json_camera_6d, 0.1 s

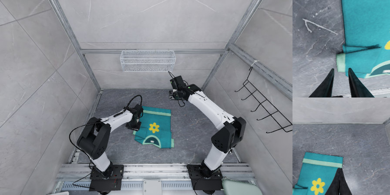R 207 -10 754, 4 6 100, 100 0 -4, 0. L -90 246 779, 1 64 77, 97 19 -17, 33. Camera 799, 0 -64 -77
{"right": {"position": [0.207, -0.010, 0.754], "rotation": [-0.001, -0.998, 0.062, 0.999, -0.003, -0.038], "gripper": 0.000}, "left": {"position": [-0.090, 0.246, 0.779], "rotation": [0.259, -0.745, 0.615, 0.966, 0.192, -0.173], "gripper": 0.033}}

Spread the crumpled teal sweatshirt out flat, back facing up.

{"right": {"position": [0.208, -0.010, 0.754], "rotation": [-0.001, -0.998, 0.062, 0.999, -0.003, -0.038], "gripper": 0.000}, "left": {"position": [-0.089, 0.255, 0.794], "rotation": [0.252, -0.741, 0.622, 0.968, 0.189, -0.166], "gripper": 0.034}}
